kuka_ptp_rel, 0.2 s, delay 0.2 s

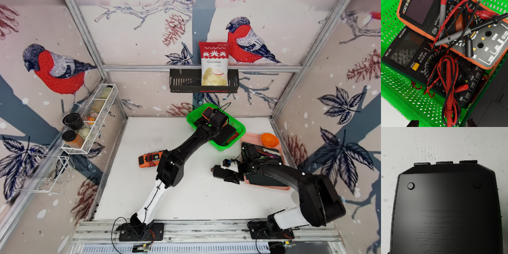R joints 17 87 44 -26 -38 -59, 258 -121 67, 8 67 -74, 99 -12 -1, 69. L joints -41 138 136 -49 -22 -18, 499 -48 166, 68 -8 -73, -22 -97 -9, 36. Camera -91 91 887, 64 -2 -77, -1 -100 1

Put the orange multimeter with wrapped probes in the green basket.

R: PTP_REL {A1 0.20, A2 -0.63, A3 2.33, A4 -2.23, A5 0.13, A6 1.11}
R: GRIP(27.6)
L: PTP_REL {A1 3.69, A2 -10.19, A3 -17.08, A4 8.37, A5 7.72, A6 7.21}
L: GRIP(37.4)
